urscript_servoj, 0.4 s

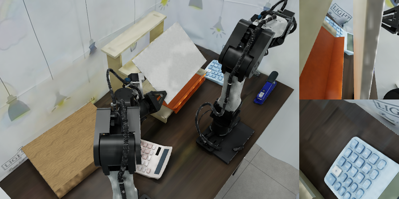R joints -88 79 61 -56 -39 -32, 118 -501 163, 63 -17 -75, -63 -68 -37, 26. L joints -44 96 31 54 48 -43, 192 -129 151, -4 -99 -13, -62 -8 78, 3. Camera -199 353 881, 43 -46 -77, -73 -68 0
servoj([-1.5293, 1.3858, 1.0623, -0.9852, -0.6765, -0.5632]) # right
rq_move(184) # right
servoj([-0.7711, 1.6760, 0.5337, 0.9478, 0.8338, -0.7573]) # left
rq_move(247) # left

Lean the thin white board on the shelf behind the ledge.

rq_move(180) # right
servoj([-0.7676, 1.8360, 0.4922, 1.1706, 0.8459, -0.7540]) # left
rq_move(255) # left
